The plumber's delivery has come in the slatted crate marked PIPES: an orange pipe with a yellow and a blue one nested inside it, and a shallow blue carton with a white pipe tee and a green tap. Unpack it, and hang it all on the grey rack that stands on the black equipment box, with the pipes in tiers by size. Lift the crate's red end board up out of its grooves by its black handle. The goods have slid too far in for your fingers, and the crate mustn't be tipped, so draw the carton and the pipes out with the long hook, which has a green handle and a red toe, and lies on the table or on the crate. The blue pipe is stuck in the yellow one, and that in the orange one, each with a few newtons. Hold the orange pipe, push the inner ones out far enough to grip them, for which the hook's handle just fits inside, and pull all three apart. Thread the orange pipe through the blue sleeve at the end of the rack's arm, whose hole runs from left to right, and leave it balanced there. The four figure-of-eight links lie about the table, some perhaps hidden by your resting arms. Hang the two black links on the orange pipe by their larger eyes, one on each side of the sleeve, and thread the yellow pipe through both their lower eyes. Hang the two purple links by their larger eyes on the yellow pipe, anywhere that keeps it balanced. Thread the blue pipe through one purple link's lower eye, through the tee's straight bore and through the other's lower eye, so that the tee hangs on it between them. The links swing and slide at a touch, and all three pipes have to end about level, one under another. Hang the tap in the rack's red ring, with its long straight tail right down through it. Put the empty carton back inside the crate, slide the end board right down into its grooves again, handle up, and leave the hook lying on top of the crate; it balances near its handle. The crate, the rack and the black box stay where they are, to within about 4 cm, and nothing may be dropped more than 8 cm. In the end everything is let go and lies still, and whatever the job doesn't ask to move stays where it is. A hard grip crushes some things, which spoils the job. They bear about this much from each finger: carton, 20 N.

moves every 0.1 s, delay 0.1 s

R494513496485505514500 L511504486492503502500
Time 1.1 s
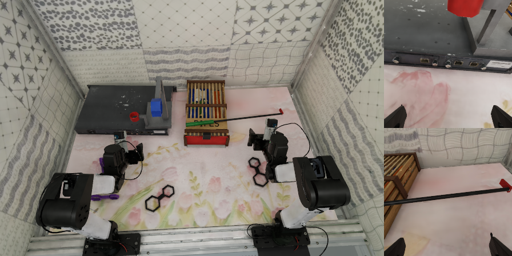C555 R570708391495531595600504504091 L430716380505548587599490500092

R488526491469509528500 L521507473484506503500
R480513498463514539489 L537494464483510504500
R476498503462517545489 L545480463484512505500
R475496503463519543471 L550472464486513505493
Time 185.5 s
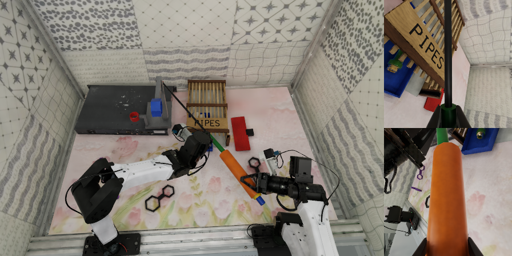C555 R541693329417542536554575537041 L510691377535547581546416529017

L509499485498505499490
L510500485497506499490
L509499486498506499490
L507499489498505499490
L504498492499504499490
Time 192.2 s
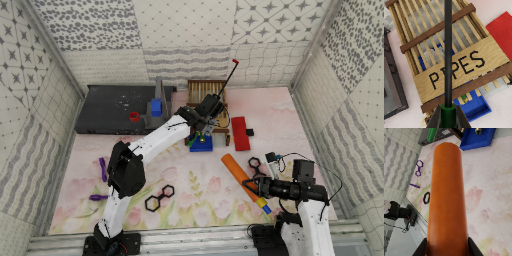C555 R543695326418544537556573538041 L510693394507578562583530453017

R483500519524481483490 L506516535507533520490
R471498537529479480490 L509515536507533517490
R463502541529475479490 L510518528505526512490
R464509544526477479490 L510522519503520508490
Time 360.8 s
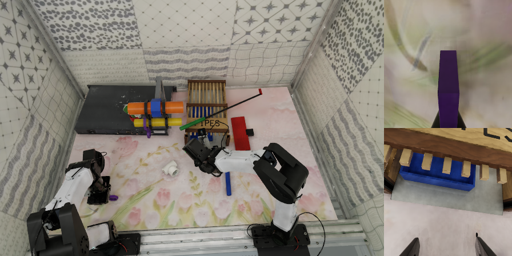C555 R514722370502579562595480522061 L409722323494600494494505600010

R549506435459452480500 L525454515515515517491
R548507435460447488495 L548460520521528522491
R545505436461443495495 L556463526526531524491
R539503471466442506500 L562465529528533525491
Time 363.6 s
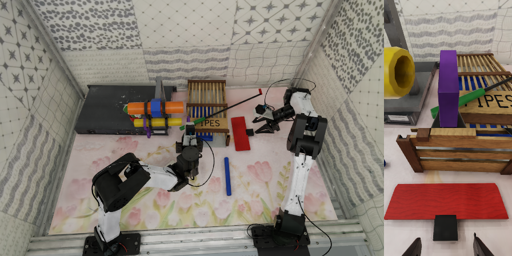C555 R568719399425566495494500600057 L493689383492505600599507507010

L504487499503502496491
L501491499502501497491
L500494500
L500496500
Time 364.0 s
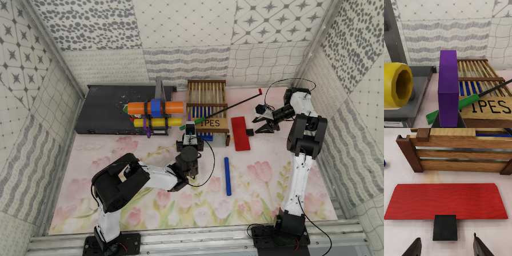C555 R568719399425566495494500600057 L495685383495502600600503505010

hold
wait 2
R499506503502500499500
R497512506503501498500
R494519503503501498495
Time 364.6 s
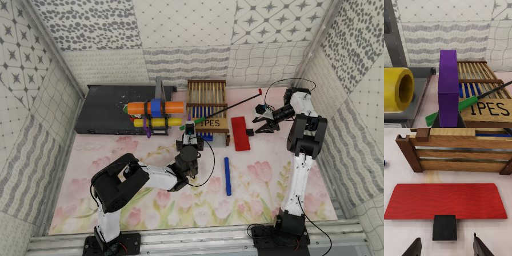C555 R568720400426567496494499600057 L495685383495502600600503505010

R491523500501501499495
R492515500
R493507503 L500500500
R494505501502500499500 L500499500
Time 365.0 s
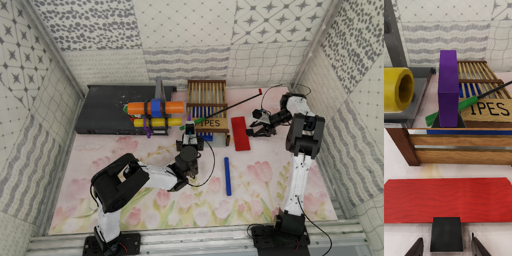C555 R566727399426567495494501600053 L495685383495502600600503505010

R495503500 L496499500501500500491
R495500500 L493499501
R496500500 L490500501
R496501499 L489501500502500500491
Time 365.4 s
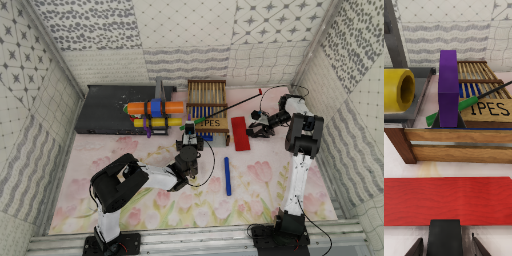C555 R566729399426567496494500600053 L494685383495502600600503505010

R496500499 L488501501
R496500499 L487501502
R496499499 L489500502
R496499499 L493499502
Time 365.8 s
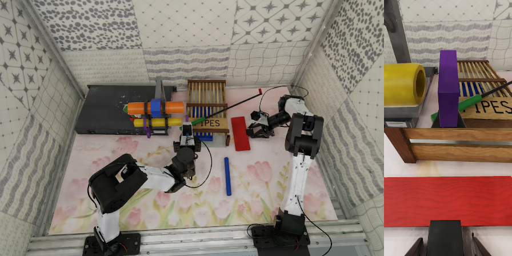C555 R565729399426567496494500600053 L492686382495501600600503505010

R497499499 L496499501
R497499499 L497500501
R497499499 L497501501
R498499500 L497501502
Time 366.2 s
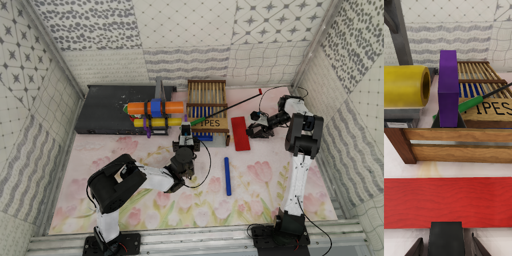C555 R565729399426567496494500600053 L491685382496501600600503504010

L497501502
L498501501
hold
hold
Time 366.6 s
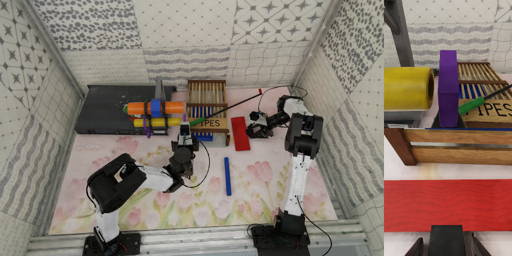C555 R564729399426567496494500600053 L490685383496500600600502504010

hold
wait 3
R501499499499500500495
R501499499499500500495
R501500499499500500495
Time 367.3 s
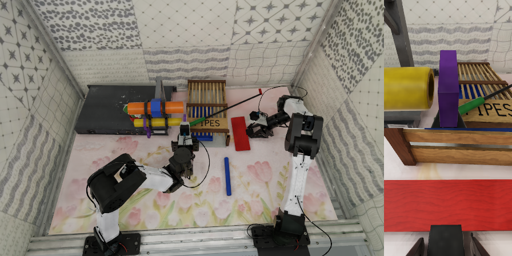C555 R564729399426567496494499600049 L490685383496500600600502504010

R501500499499500500495
R500499499499500500495
R500499499499500500495
R500499500499500500495
